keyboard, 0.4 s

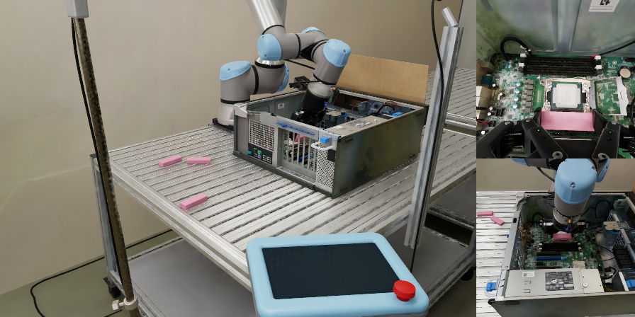R 204 455 1293, -25 93 29, 76 0 64, 73. Camera 525, 0 39 92, 100 0 0

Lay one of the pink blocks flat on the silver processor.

> a12 f6 w16 x40
